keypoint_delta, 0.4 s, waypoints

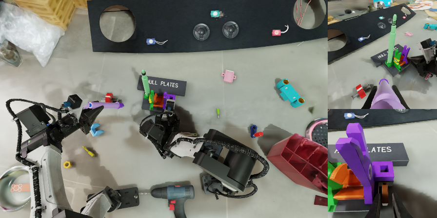R 26 782 251, 15 44 88, 98 0 -17, 18. L -227 604 207, 65 35 68, 72 0 -69, 22. Camera 829, 0 95 31, 100 0 0

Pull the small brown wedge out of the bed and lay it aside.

R500504502499507496490507499 L500500500484500515516500485
